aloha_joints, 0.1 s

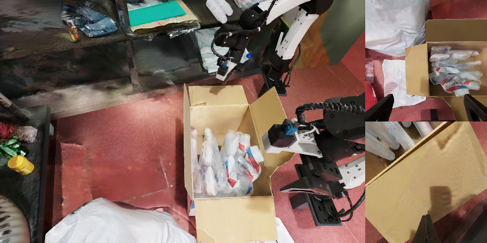R joints 19 85 61 -49 -13 -36, 286 -141 257, 20 31 -93, 84 -54 -1, 0. L joints 12 76 99 -83 7 12, 276 319 460, 50 -2 -87, -3 -100 0, 94. Camera 502 495 858, -5 -58 -81, -100 2 5
[0.216, 1.333, 1.723, -1.455, 0.123, 0.213, 1.00, 0.327, 1.486, 1.068, -0.856, -0.235, -0.633, 0.00]

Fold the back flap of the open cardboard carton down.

[0.216, 1.334, 1.715, -1.441, 0.139, 0.236, 1.00, 0.326, 1.490, 1.044, -0.827, -0.234, -0.633, 0.00]
